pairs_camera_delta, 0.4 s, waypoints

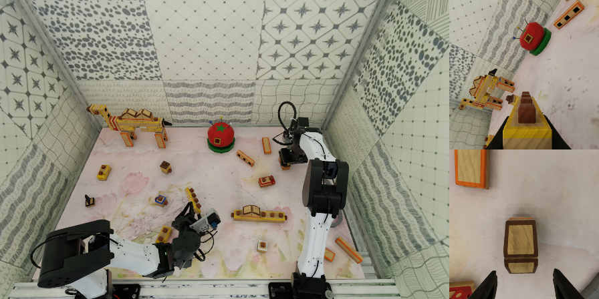R 279 56 1007, -3 43 90, 99 -13 10, 58. L -110 201 808, 7 -67 74, 53 65 54, 31. Camera 869, 0 -63 -77

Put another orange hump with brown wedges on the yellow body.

R: position x=-2 y=+12 z=+31 rotation rx=+0.8 ry=-0.3 rz=+0.5 grip=+1 | L: position x=+0 y=+0 z=+0 grip=-31
